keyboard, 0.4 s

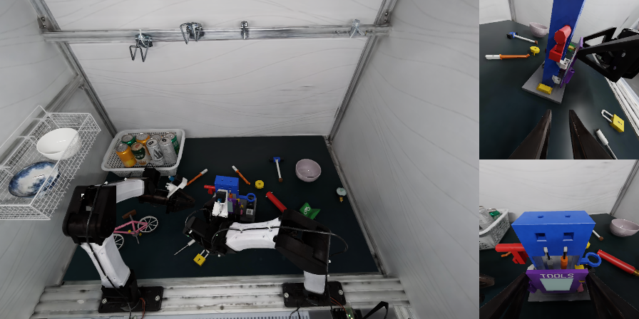R -58 739 421, 15 26 96, 99 1 -15, 80. L -197 790 448, 94 35 0, 9 -27 -96, 24. Camera 879, 0 76 65, 100 1 0

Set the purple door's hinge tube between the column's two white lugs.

R> d2 f1 w5 x10
